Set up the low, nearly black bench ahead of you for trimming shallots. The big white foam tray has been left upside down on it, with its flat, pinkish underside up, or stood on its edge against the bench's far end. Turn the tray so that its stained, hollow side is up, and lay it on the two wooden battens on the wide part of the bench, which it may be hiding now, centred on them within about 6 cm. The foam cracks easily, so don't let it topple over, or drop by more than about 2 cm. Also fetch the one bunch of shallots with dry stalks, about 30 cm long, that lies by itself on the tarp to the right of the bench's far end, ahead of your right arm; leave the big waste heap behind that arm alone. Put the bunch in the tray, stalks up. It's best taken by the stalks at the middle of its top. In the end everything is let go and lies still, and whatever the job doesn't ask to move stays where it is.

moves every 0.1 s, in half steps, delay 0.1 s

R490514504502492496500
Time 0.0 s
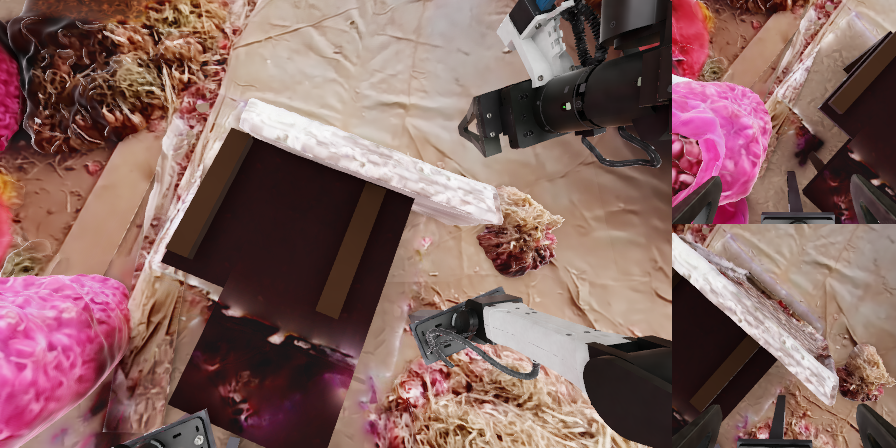C575 R558596314483590540594503535094 L393593251484589544593499536094

R481528509503484493500
R467548517506474485500
R456556523512464481500
R467536523515470485500
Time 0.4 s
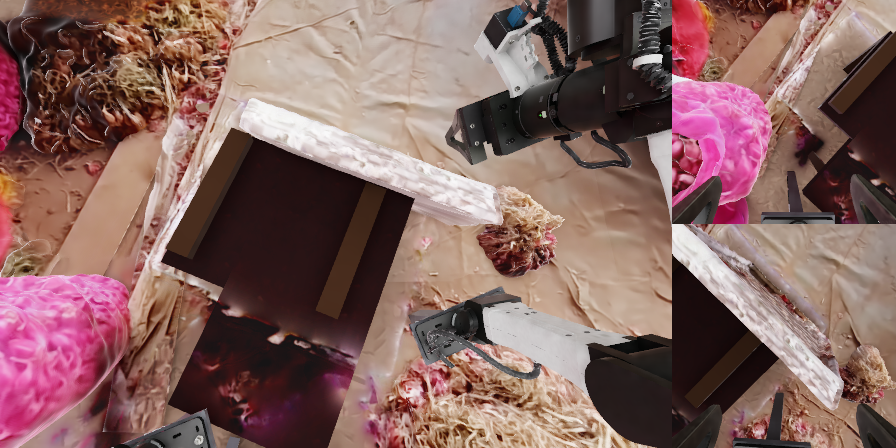C575 R554603314482592536591501542094 L393593251484589544593499536094

R470532526521470485500
R465534531524468484500
R466534525521470485500
R463536528522468483500
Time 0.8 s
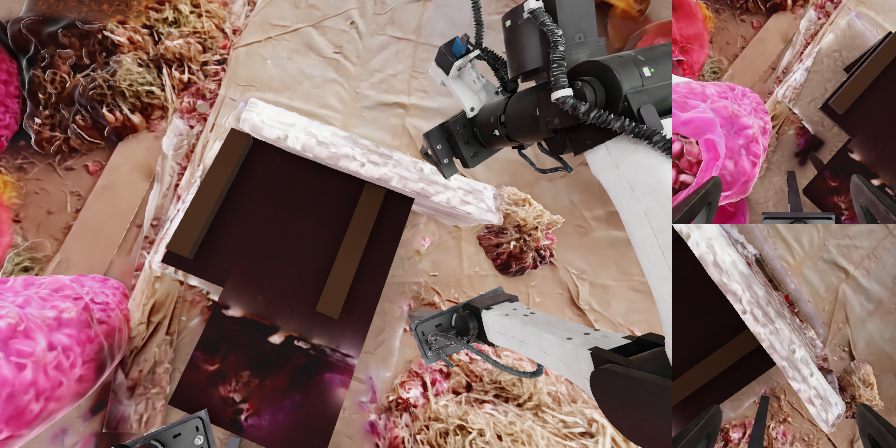C575 R548613316483592535582494557094 L393593251484589544593499536094

R463538532525466482500
R466534529522470483500
R464540529522468483500
R458544533522466483500
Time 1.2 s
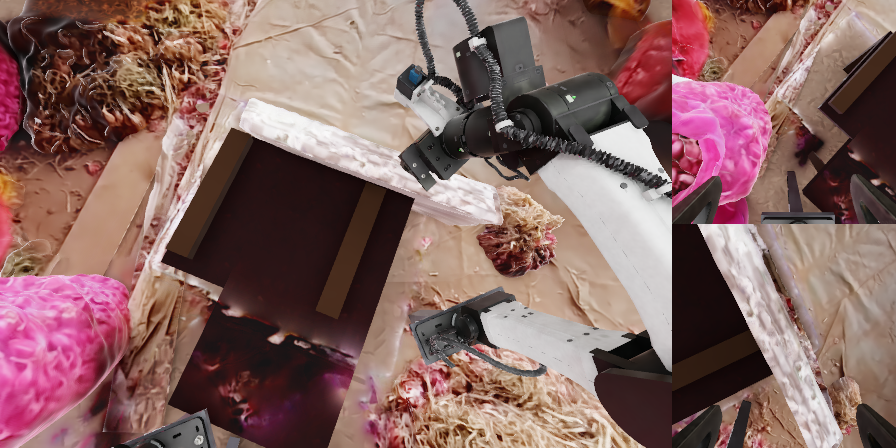C575 R542621317483591538571485569094 L393593251484589544593499536094

R463544528519470484500
R462546530518470483500
R465542531519472484500
R466542529517474485500
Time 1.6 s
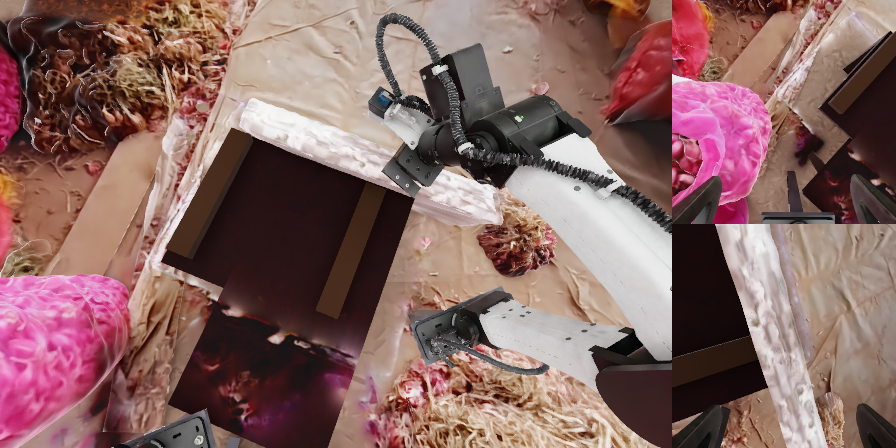C575 R536629319483590540557476578094 L393593251484589544593499536094

R473534523516478487500
R479526524515482489500
R483520521515486491500
R483520519512488492500
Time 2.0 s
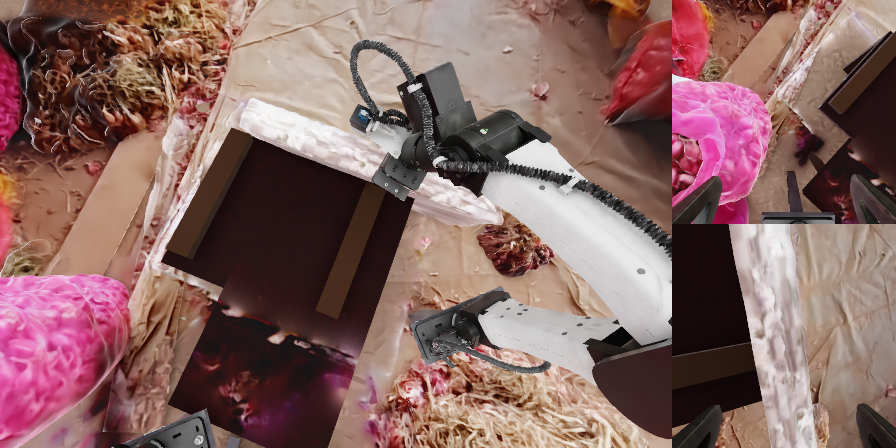C575 R532635321483589543547469583094 L393593251484589544593499536094

R486518518509490493500
R488518514508490492500
R488518514508490492500
R489518511508490492500
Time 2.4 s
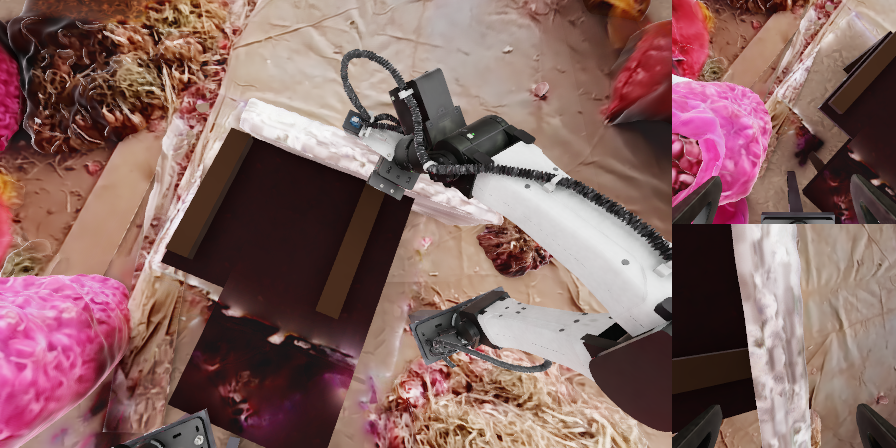C575 R530638322483588544542466584094 L393593251484589544593499536094

R489518511506492492500
R494512510505494493500
R494508508504496495500
R497504507505498498500
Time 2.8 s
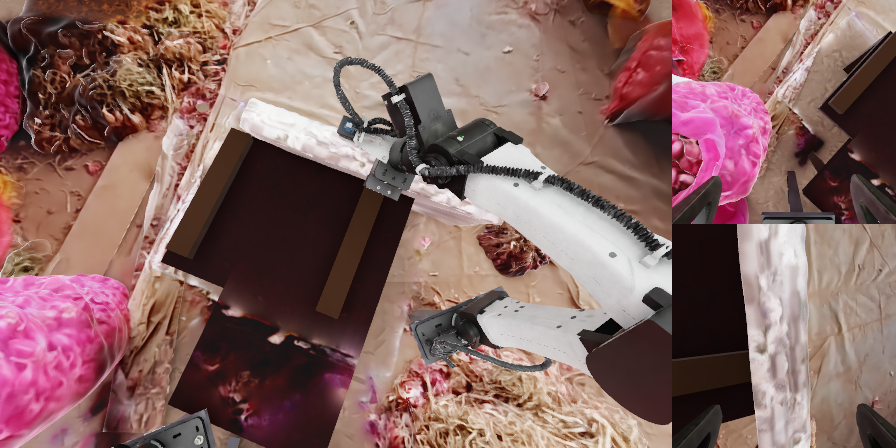C575 R529640323483588545539464585094 L393593251484589544593499536094

R498504506
R500504504
R500502504
R498502504
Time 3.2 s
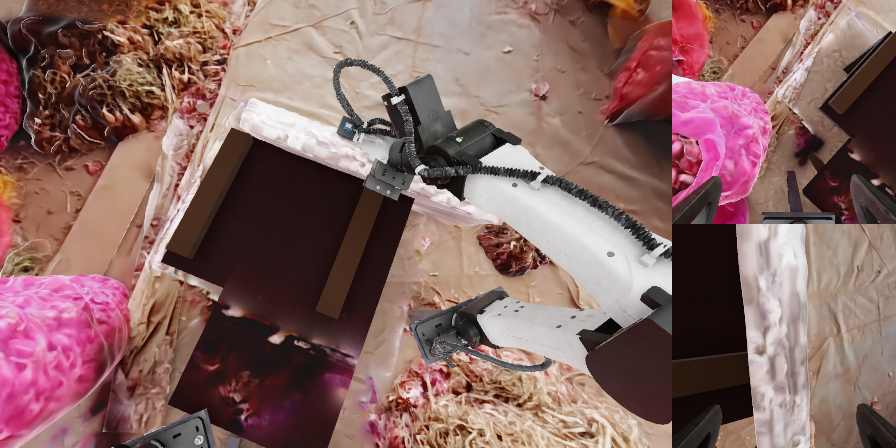C575 R529641323483587545538463585094 L393593251484589544593499536094

hold
hold
hold
hold
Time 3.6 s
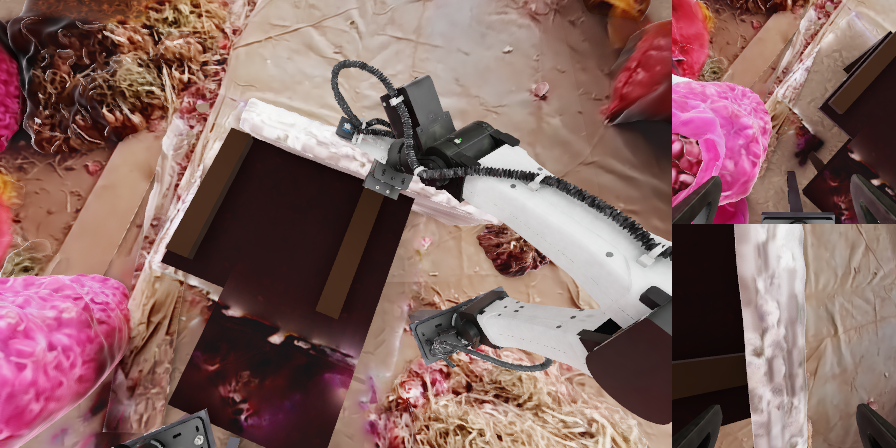C575 R529640324483587547538462584094 L393593251484589544593499536094

R501512503495500496500
R500522504493502495500
R501536509488502493500
R501540513488502493500
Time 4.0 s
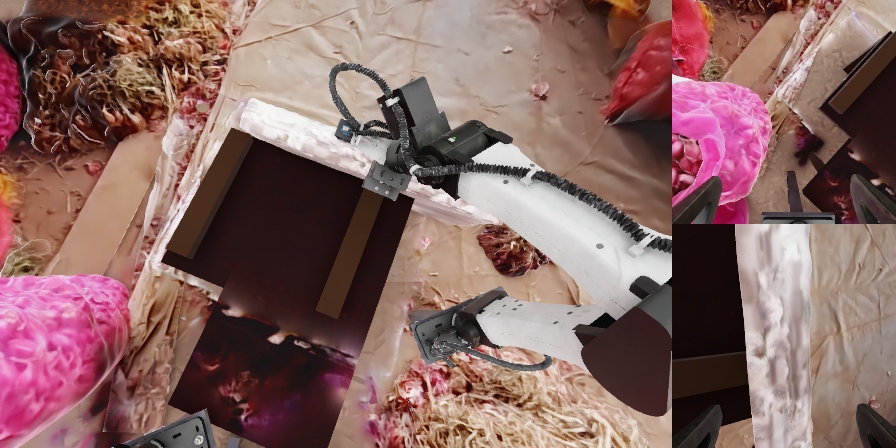C575 R529644324486589544537463586094 L393593251484589544593499536094

R499536517488504493500
R497528523491504496500
R493516527494504498500
R493512527496504498500
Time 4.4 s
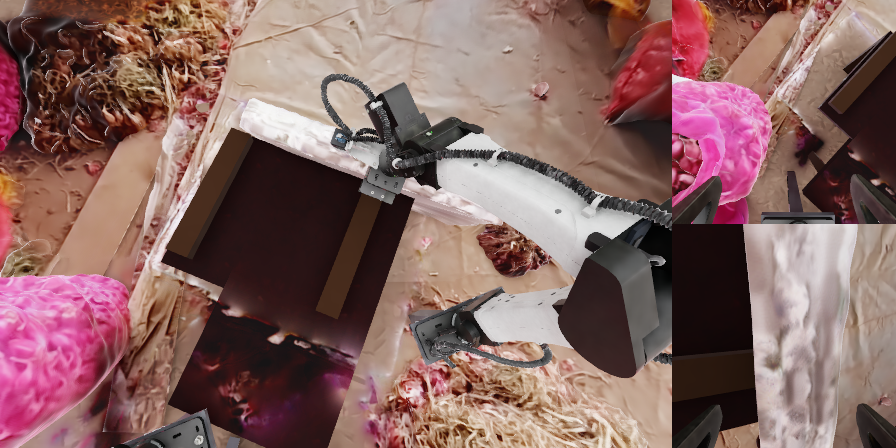C575 R529653324491593536535469589094 L393593251484589544593499536094

R495512528496504498500
R496516526494504498500
R497516527496504498500
R500518526496504498500
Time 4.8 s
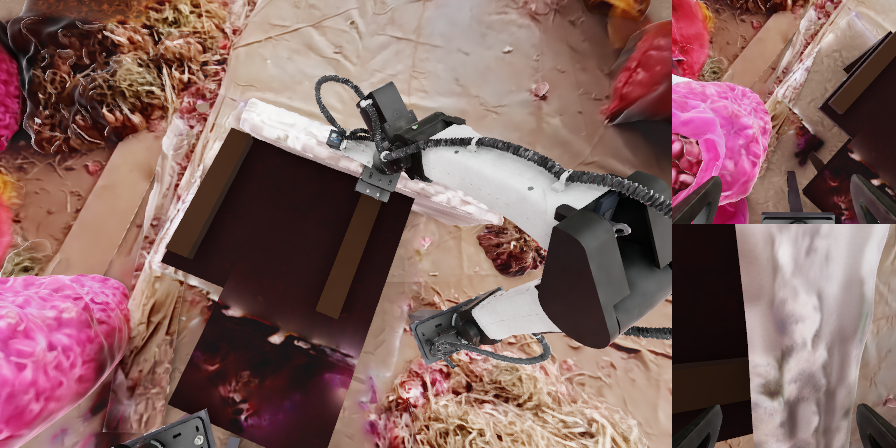C575 R528658326493595532534472590094 L393593251484589544593499536094

R500514526
R499512528501504503500
R498500525
R500492522
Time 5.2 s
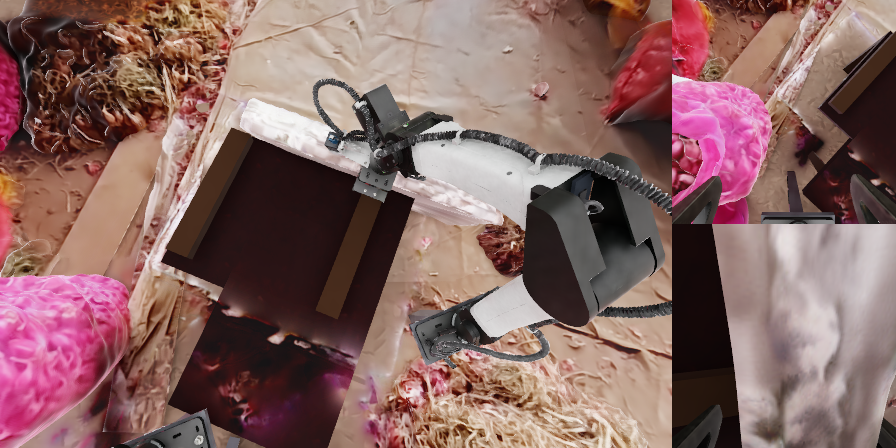C575 R528663327495595530534474590094 L393593251484589544593499536094

R499488517
R501490513
R501490513500502504460
R502490512499502502460
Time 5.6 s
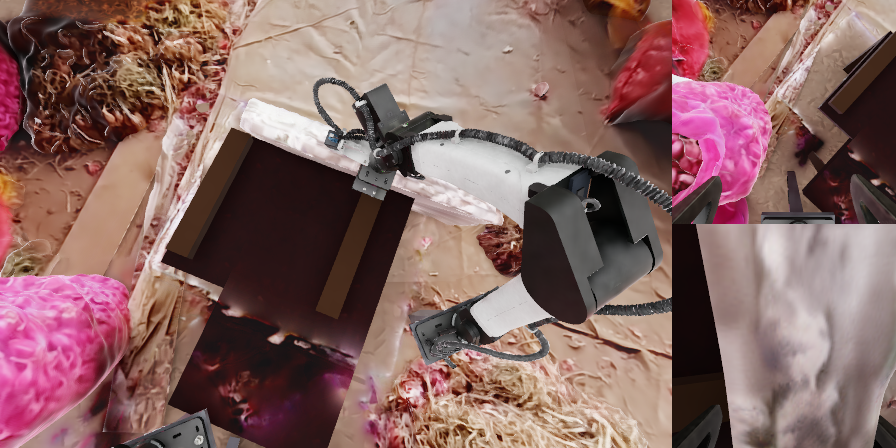C575 R527663328494595531535473590084 L393593251484589544593499536094

R500490511499502502460
R496494500497500503460
R498494499497500503460
R499494497498500504460
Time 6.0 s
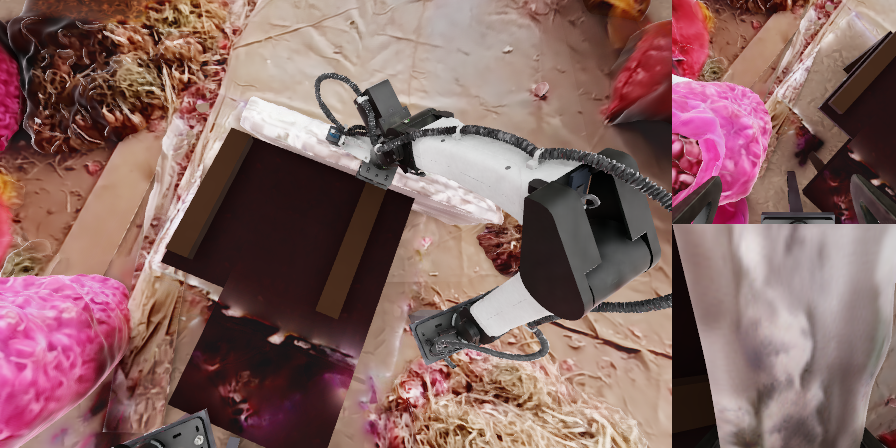C575 R528662330495595531536472589064 L393593251484589544593499536094

R499496497
R497496497
R498482504
R502468510
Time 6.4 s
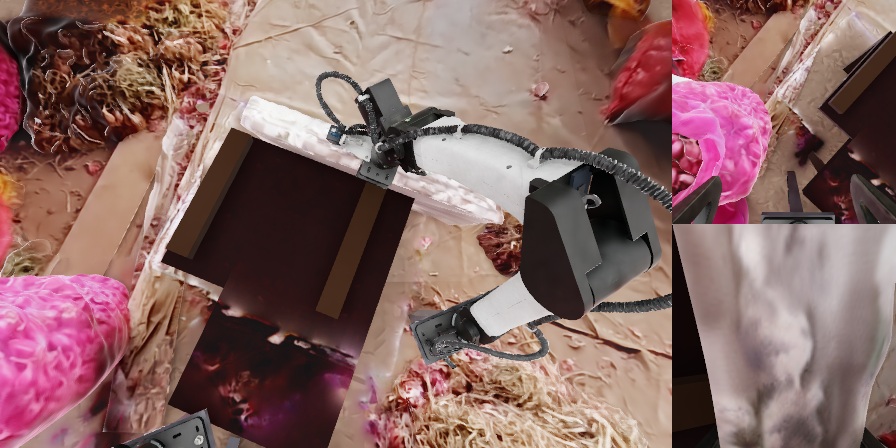C575 R528662330495595531536473589064 L393593251484589544593499536094

R505446519
R509430532
R507418542515498495490
R505416545525498493490
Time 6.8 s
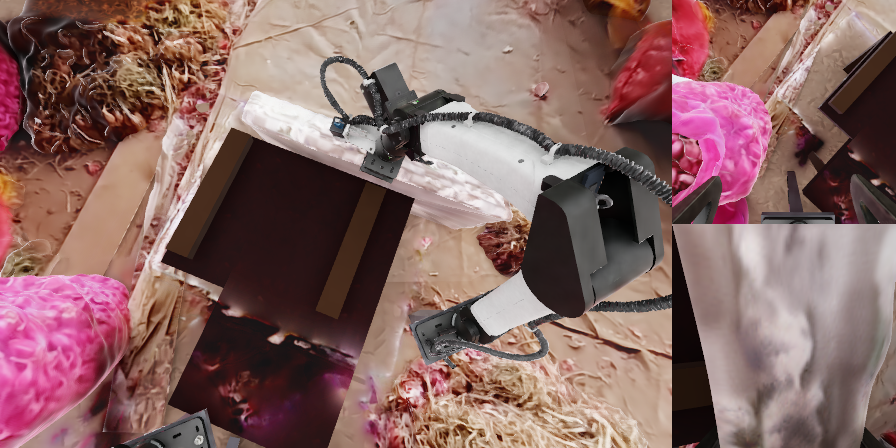C575 R530657331495596526536477590064 L393593251484589544593499536094

R498426536537498485490 L503508519503498493500
R499428530548498479490 L506514539508496486500
R492424525557498476490 L508524564513494475500
R486420524564496481490 L512532585518492466500
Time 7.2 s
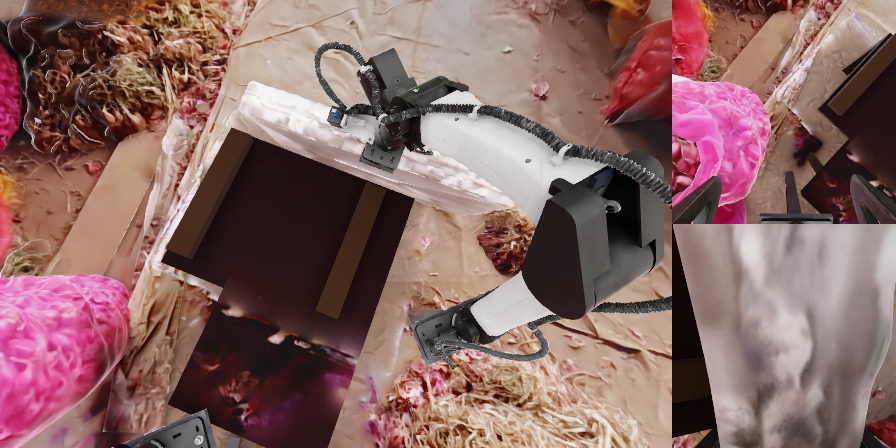C575 R529652333499595533533469589064 L392594253486589544593496538094

R487424531562498487490 L517528580519494469500
R485426537565496490490 L519524586523492466500
R482424538567496491490 L521518591523492464500
R480424537566498493490 L520516588523492466500
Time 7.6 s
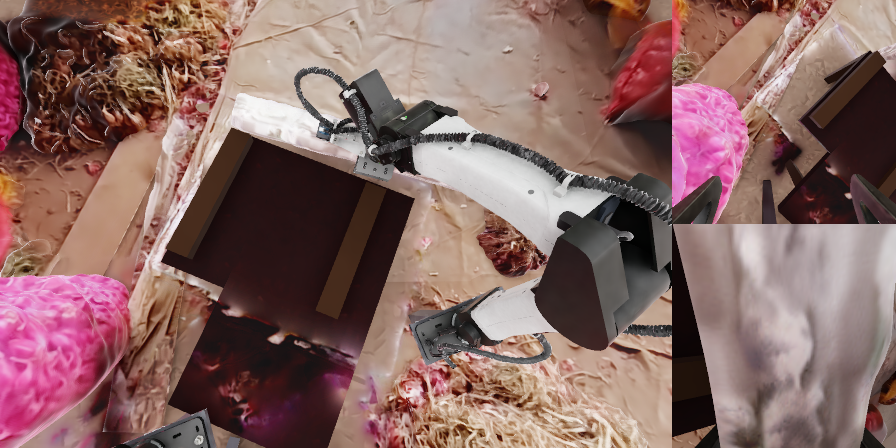C575 R526649330504589545523455586064 L393600263496587549589481541094

R475418535570496494490 L522522593522494463500
R471414533573496496490 L524522594523492460500
R472412532571496497490 L522518587523494464500
R468410526572494499490 L522518589522494462500
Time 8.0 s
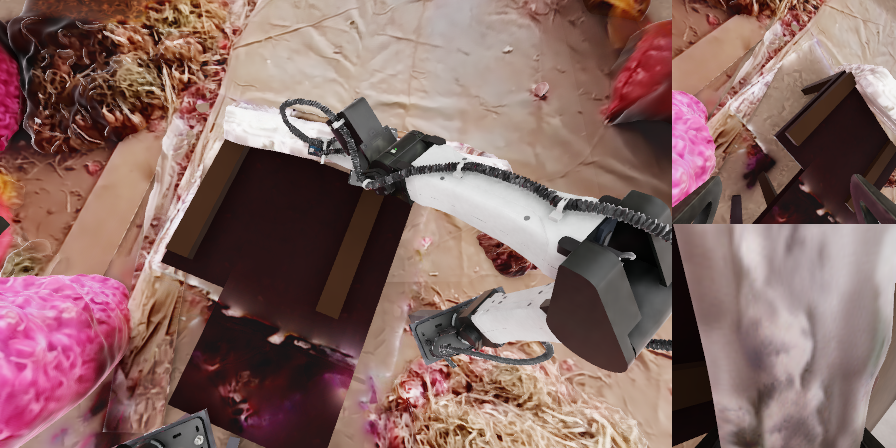C575 R523649329505581559514441580064 L394604275507583555583464543094

R461410521573490502490 L524518594523494460500
R465412518568492502490 L522514587522494463500
R459410511568490502490 L524518590522496462500
R453410504569486505490 L524516594523496460500
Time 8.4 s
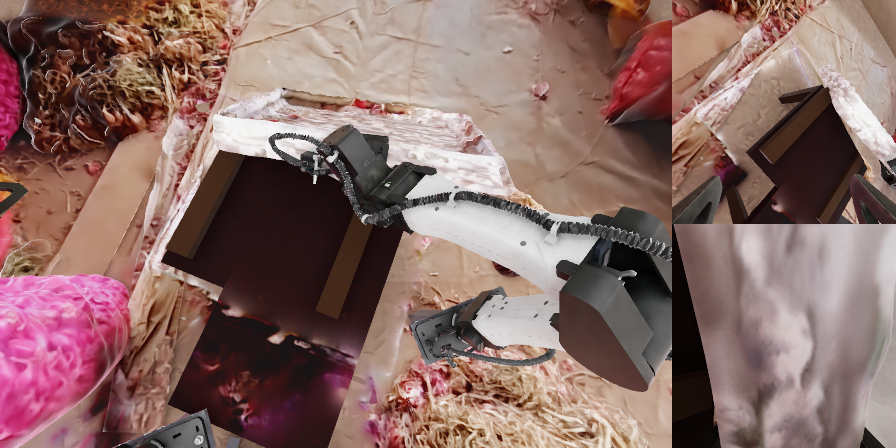C575 R519647327503569573507427568064 L396609287517577562574448544094

R459412500565488505490 L521512585522496463500
R456412492564486507490 L522516589522496462500
R450412486566484508490 L523514592523496460500
R455414484561486510490 L522510583522498463500
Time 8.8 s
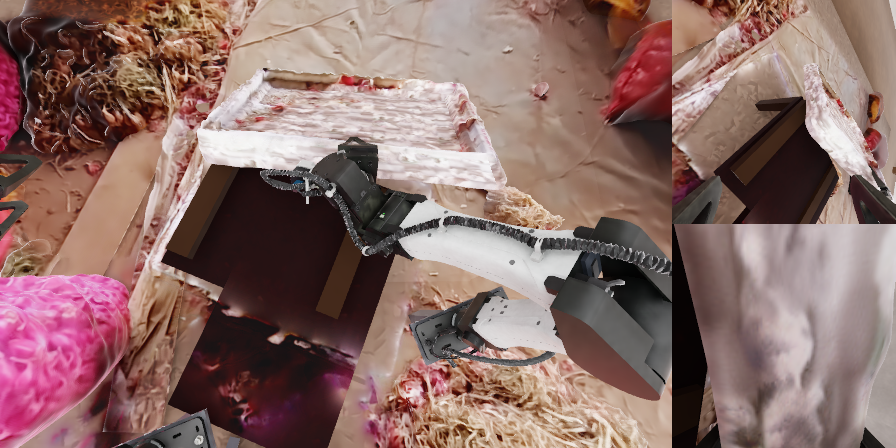C575 R514645325497554584499416554064 L397613298526568569562434542094

R453412476560486512490 L522512587520500461500
R456410471562488513490 L524512590524500458500
R467414475559494515490 L523508581522500463500
R470414473557496519490 L524510583520500461500
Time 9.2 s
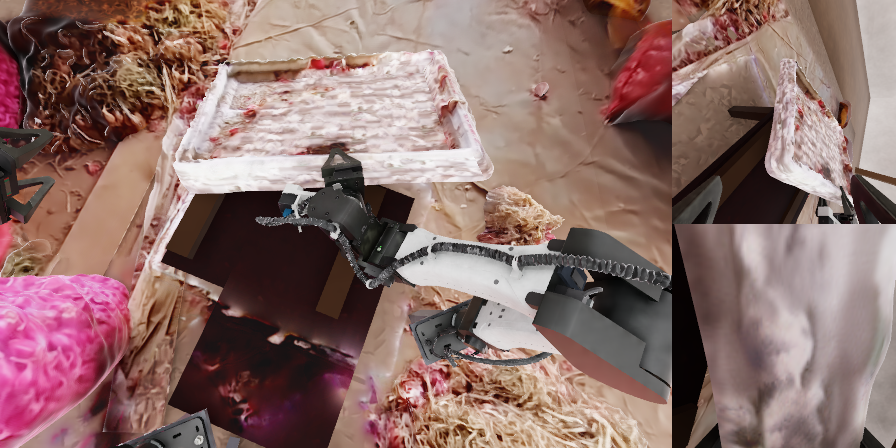C575 R505643317482538591487408537064 L398619312535556575546420538094

R474412470557498526490 L524508588521500459500
R484410476553504528490 L523506576522502463500
R487402475551506534490 L526508580522502462500
R490396476549506540490 L528506583523504460500
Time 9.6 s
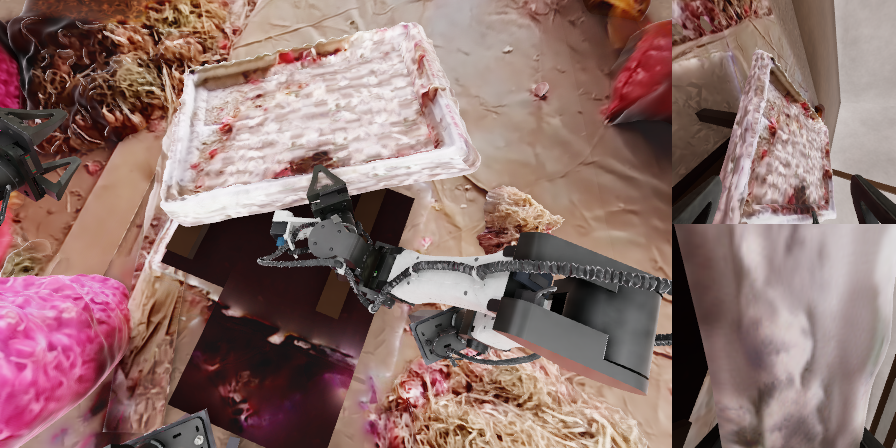C575 R499644312473529592480405524064 L399623321540546579532412535094

R499394480545510542490 L527504576521504465500
R509398493537514546490 L532510574521506465500
R521404502529518545490 L531498571522504468500
R526410506523520544490 L530486569525504471500
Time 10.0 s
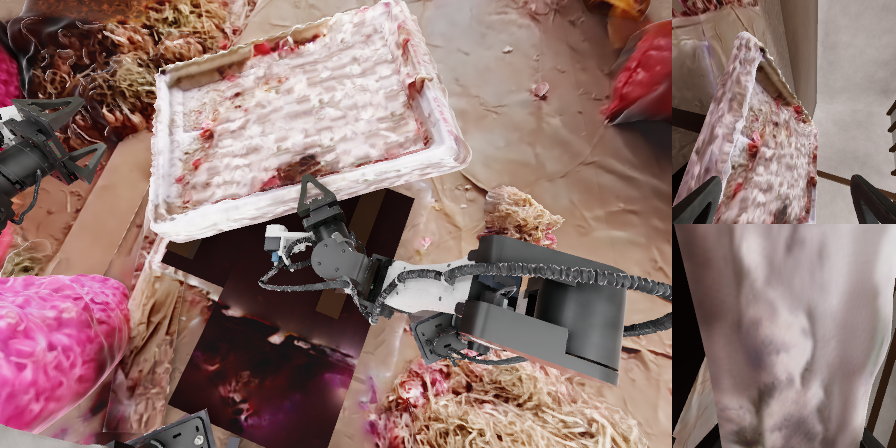C575 R495641308466518592479403512064 L402629332546535582516406531094

R528420505520520541490 L528480559523506477500
R526426504519518538490 L525474549521506481500
R524426504519518538490 L524472540521506485500
R520428504517516537490 L524476536519506486500
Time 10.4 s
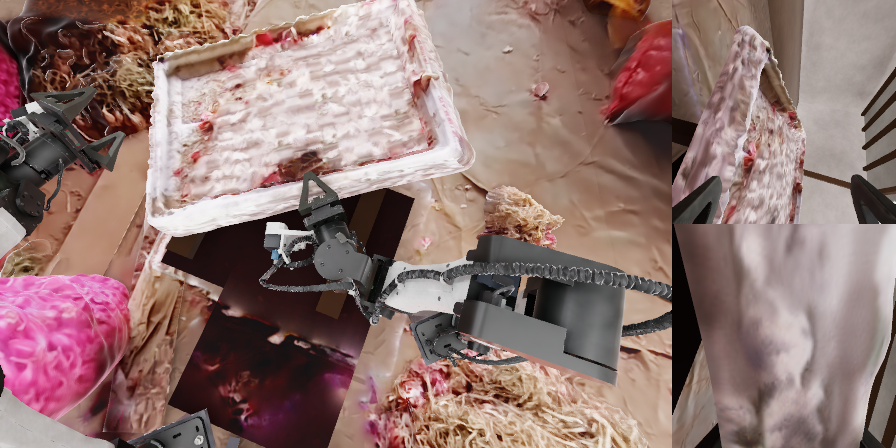C575 R496639308468515594481402509064 L404632339548525584504404527094

R514430503514512538490 L524482531515506489500
R509438504513508536490 L523486527515506491500
R504444502510504532490 L522488524514506493500
R499450502510502528490 L521488524514506493500
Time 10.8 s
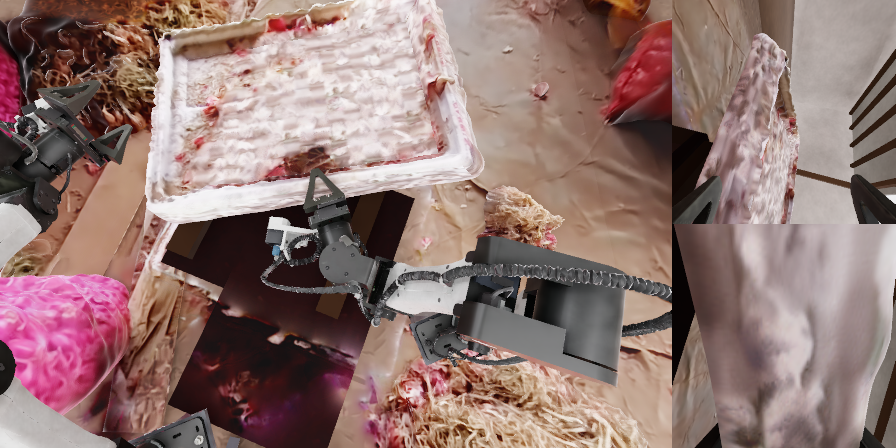C575 R498636309474510596486401507064 L406632342549520585498403524094

R494458500508498523490 L520490525512506492500
R492466499505496519490 L518490520511506494500
R492474499505496515490 L515486515510506498500
R494482498502496510490 L513484512509506499500
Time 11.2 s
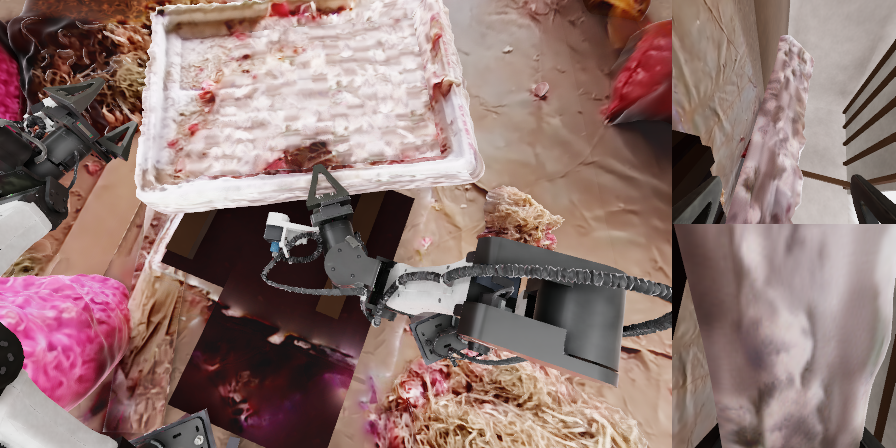C575 R499632309475505597494400504064 L407633344550516585495403522094

R494490500502496505490 L513484512511506500500
R494498498 L513484510511506500500
R494502498 L511488509509506499500
R494504498 L512492507506506500500
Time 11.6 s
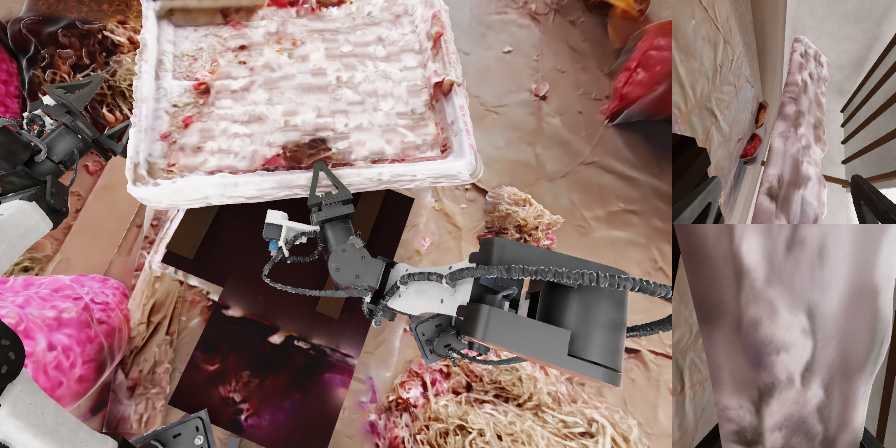C575 R499630309474503597499400502064 L408632345550515585494402520094

R494506500 L509494504
R494506500 L504498502
R496506498
R496504498
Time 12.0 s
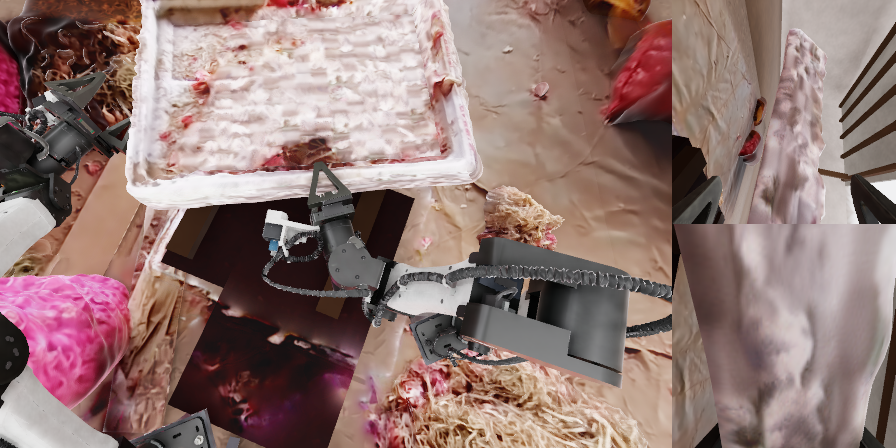C575 R499630309474502597499400502064 L409631346553513584495402518094

R496504498
R496504498
R498504499
R500504500
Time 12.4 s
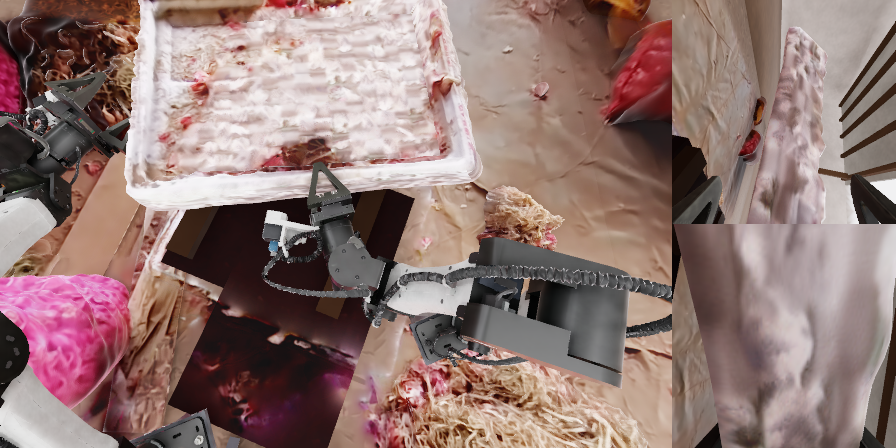C575 R498630309474502596498400502064 L409631346553512584495402518094

R500504500
R500504500
R502504501
R502504501
R500504500 L505500509502500501500
R502504501 L512500518504502502500
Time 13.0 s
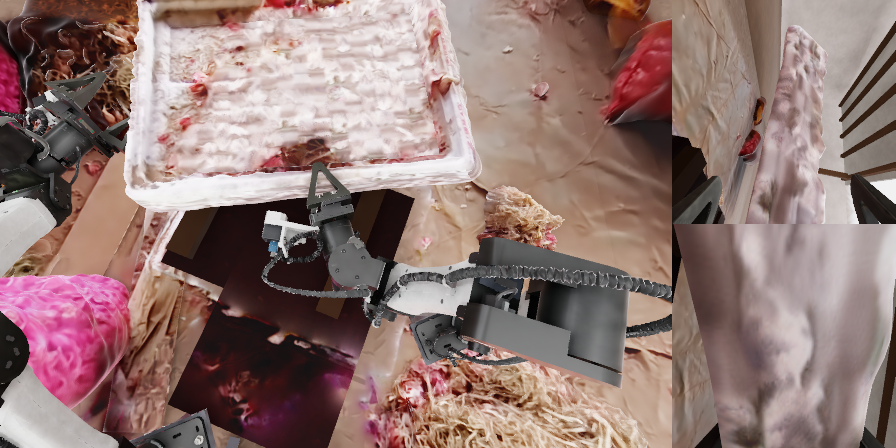C575 R498630309473502596498400502064 L409631346553512584495402518094

R502504501 L522498531506504502500
R502504501 L533496540507508503500
R500504500 L539496542509508504500
R500504500 L538500539507508503500
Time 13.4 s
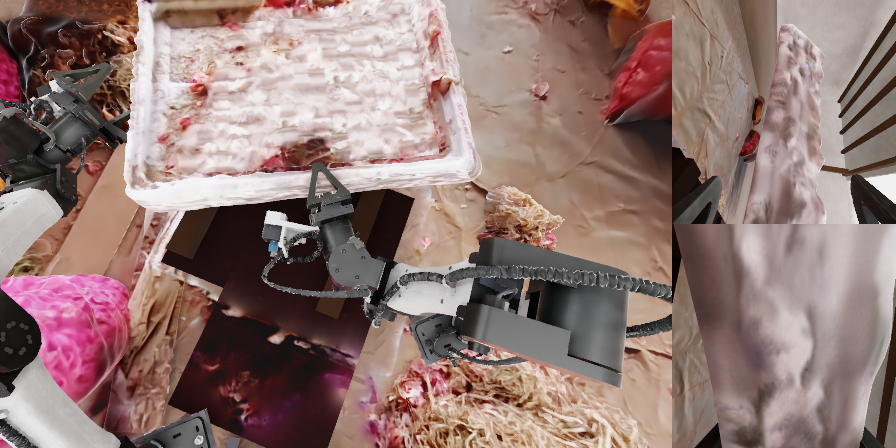C575 R498630309473502596498400502064 L412630351555510583497401513094

R500504500 L534504533506506502500
R502504501 L529506529506506502500
L527506529506506502500
L528506527506504502500
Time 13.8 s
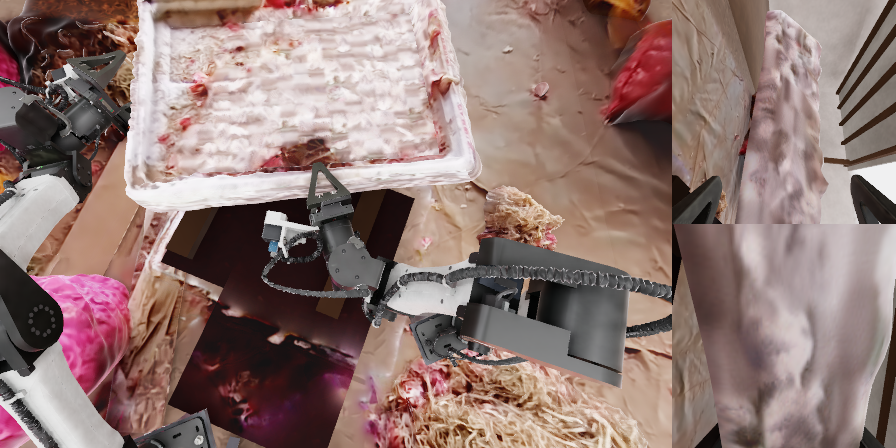C575 R498630309473503596498400502064 L416630357558506581499400508094

L521506517
L520506515502504501500
L517504516
L517502518502502501500
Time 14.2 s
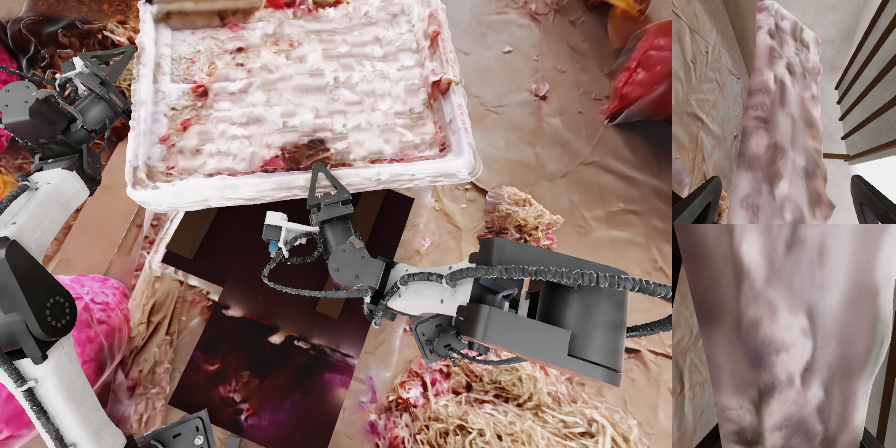C575 R498630309473503596498400502064 L419630360559504580500400505094

L517506511
L517508511498502499500
L516510513
L517510516494502498500
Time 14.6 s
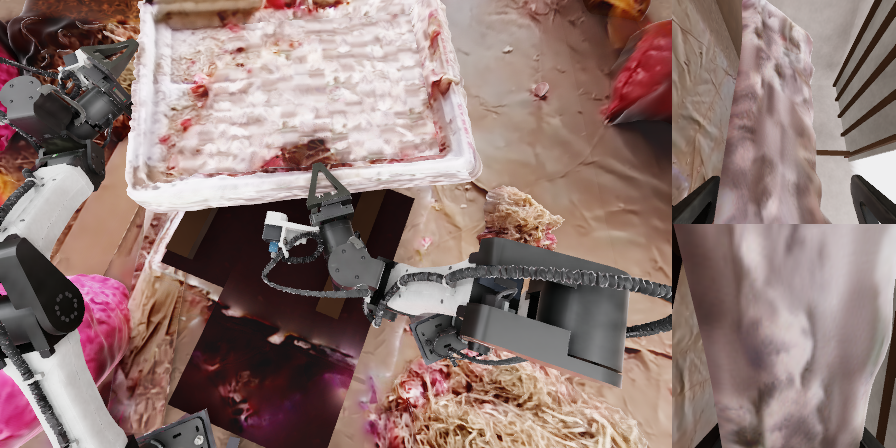C575 R498630309473503596498400502064 L421629362560502580501400502094

L513512510493502497500
L510514506491502496500
L508518501491500496500
L506518500491500496500
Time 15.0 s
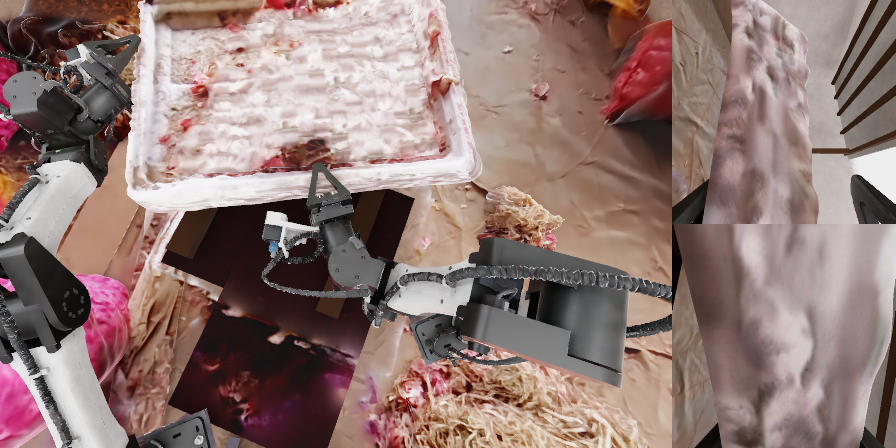C575 R498630309473503596498400502064 L422628364561501579501400501094

L506518500491500496500
L506518500491500496460
L506516500492500499460
L506510500494500498460
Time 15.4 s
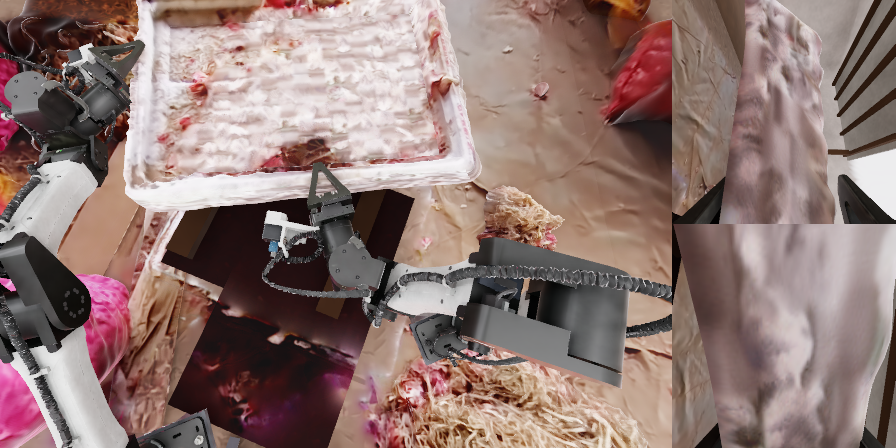C575 R498630309473502596499400502064 L422630364561502579500400503070

R498504499 L504504500496500498460
R500504500 L504504500496500498460
R500504500 L504504500498500499460
R499504502 L504504500
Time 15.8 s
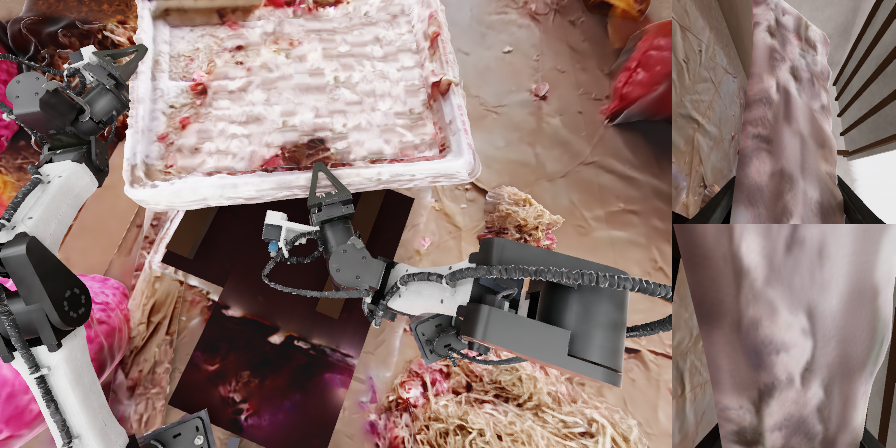C575 R498630309473502596500400502064 L422630364561502579500400503064

R500504500 L504504500
R500504500 L504504500
R498504499 L504504500
R500504500 L504504500
R499504502 L504504500
R500504500 L504504500
R498504499 L504504500
R498504499 L504504500
R499504502 L504504500
L504504500
L503504499
R498504499
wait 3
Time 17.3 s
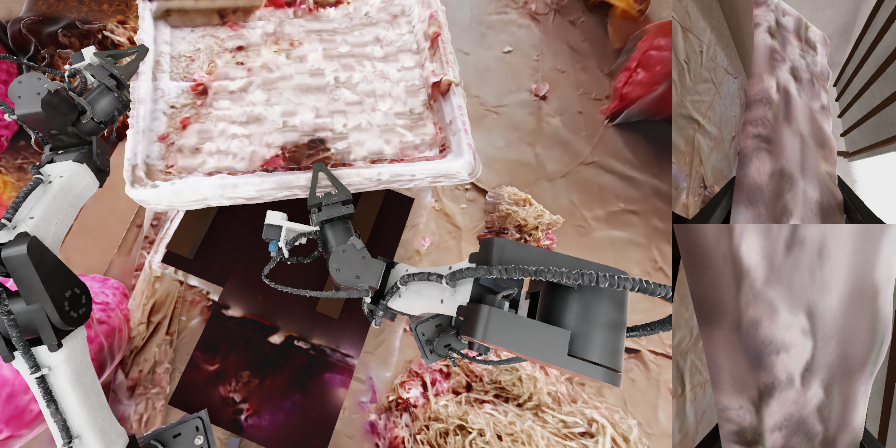C575 R498630309474502596499400502064 L422630364561503579500400504064

hold
R498502499499500497531
R498502499499500497531
R500502500498500499525
R502506501 L491474501
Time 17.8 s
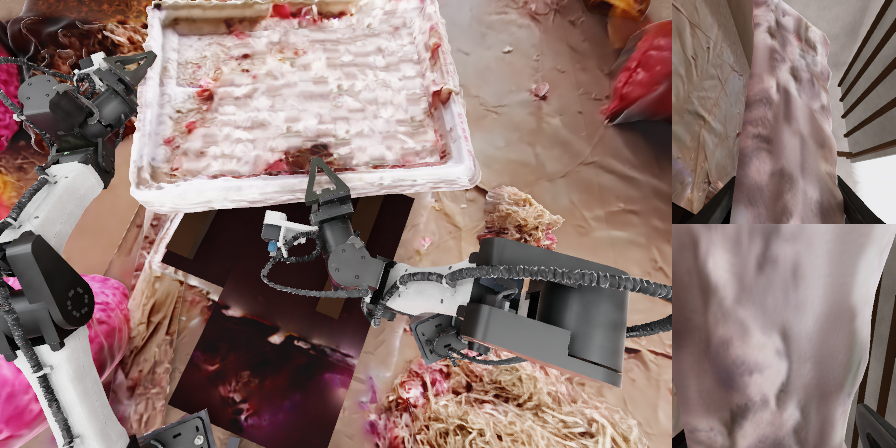C575 R498630309474502596496400501094 L425636364562507578500400509064

R503504499498500506500 L478450502513498499490
R503502499497500507500 L475444503515496500490
R506502470497500507500 L482446501515498500490
R509502441498500506500 L484446502513498499490
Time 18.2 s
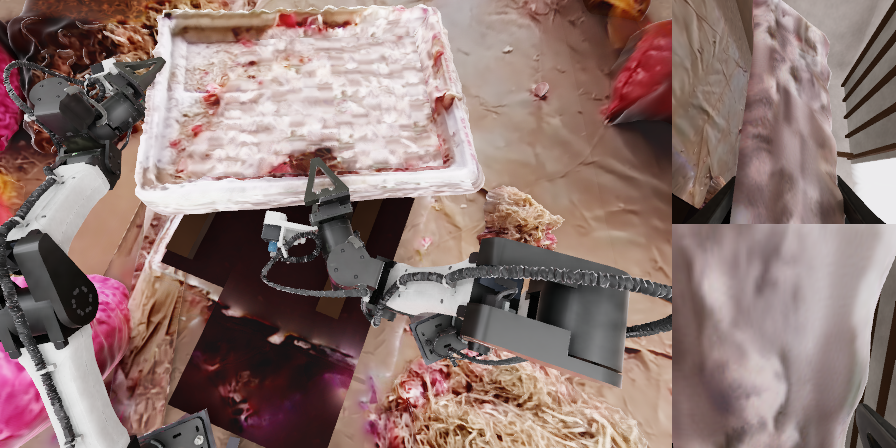C575 R498630309473503596496400502094 L426638364562508578500401511064

R511502442 L487450501512498498490
R530498439498508504500 L488456502509498499490
R543494438498516506500 L496462500507500499490
R547496444496516505500 L500466500
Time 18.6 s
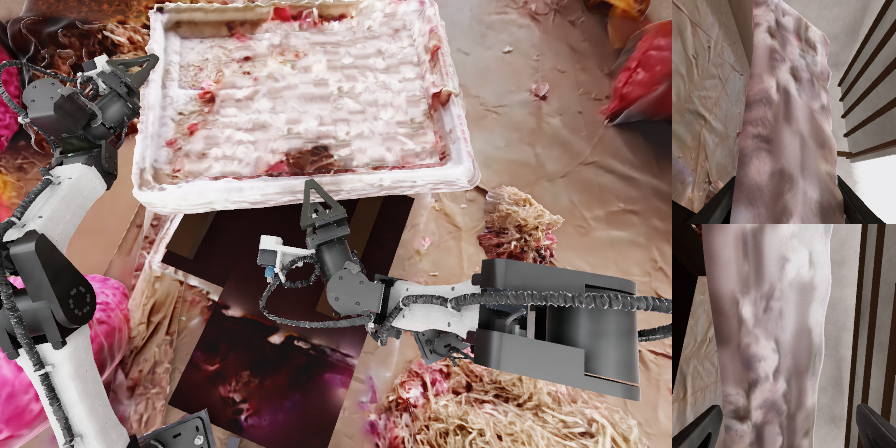C575 R496629298468502595498400502094 L424635364561506579500400507064

R559486477492526510500 L509468504504492502490
R580478516488538513500 L515472506505484504490
R591474542487542516500 L513472505503474508490
R591474553489542517500 L509472504504466512490
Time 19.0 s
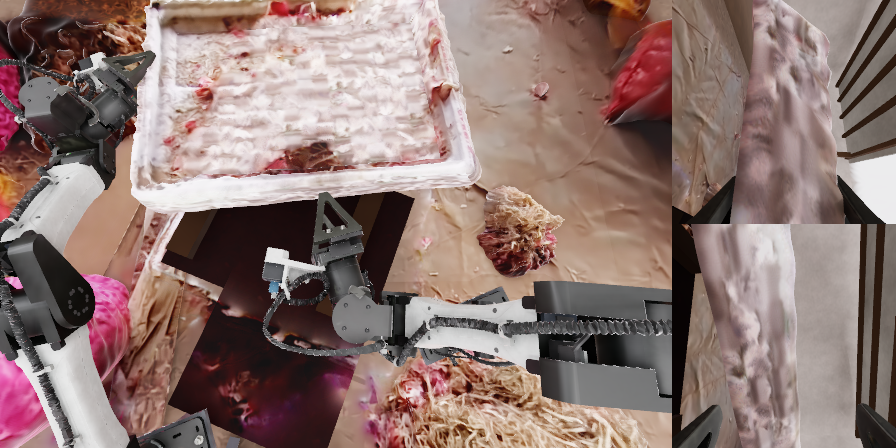C575 R502624294475503597508400505094 L423634364560505580500400506064

R584478554489538515500 L511474505505462515490
R583484551488532513500 L506474496505464519490
R583484550490528513500 L496476488505464524490
R582484549489526515500 L488476482504464528490
